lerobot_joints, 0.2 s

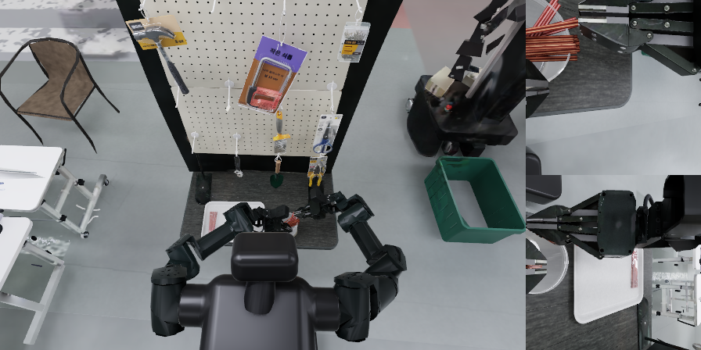R joints -30 -38 43 -70 -16 -1 68, 475 -144 148, 1 82 -57, 100 -1 1, 3. L joints -34 15 -61 -77 6 26 -46, 421 -102 94, -1 -71 -70, -100 2 0, 4. Camera -160 -28 1394, 56 3 -83, 3 -100 -2
{"right_j1.pos": -29.8, "right_j2.pos": -37.6, "right_j3.pos": 43.2, "right_j4.pos": -70.3, "right_j5.pos": -16.4, "right_j6.pos": -0.5, "right_j7.pos": 67.9, "right_grip.pos": 3, "left_j1.pos": -33.6, "left_j2.pos": 15.0, "left_j3.pos": -61.5, "left_j4.pos": -76.5, "left_j5.pos": 5.8, "left_j6.pos": 25.9, "left_j7.pos": -45.9, "left_grip.pos": 4}

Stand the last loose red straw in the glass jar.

{"right_j1.pos": -29.8, "right_j2.pos": -34.9, "right_j3.pos": 44.2, "right_j4.pos": -66.2, "right_j5.pos": -15.0, "right_j6.pos": -2.8, "right_j7.pos": 67.0, "right_grip.pos": 0, "left_j1.pos": -34.6, "left_j2.pos": 15.6, "left_j3.pos": -63.0, "left_j4.pos": -76.6, "left_j5.pos": 7.7, "left_j6.pos": 25.9, "left_j7.pos": -44.7, "left_grip.pos": 0}
